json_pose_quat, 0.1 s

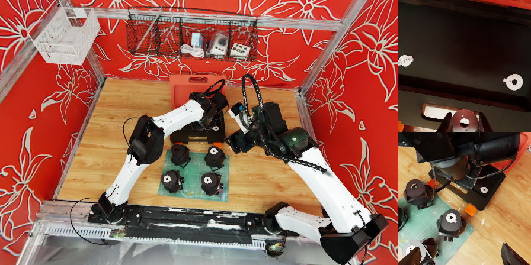R 246 -131 271, 51 44 -74, 65 -76 0, 78. L 400 -7 84, 33 8 -94, 25 -97 0, 26. Camera -153 -9 897, 54 1 -84, 6 -100 2
{"right": {"position": [0.246, -0.131, 0.271], "rotation": [0.125, -0.874, -0.325, -0.339], "gripper": 0.078}, "left": {"position": [0.400, -0.007, 0.084], "rotation": [0.021, -0.977, -0.122, -0.172], "gripper": 0.026}}

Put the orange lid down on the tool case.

{"left": {"position": [0.342, 0.031, 0.127], "rotation": [0.031, -0.948, -0.264, -0.174], "gripper": 0.022}}
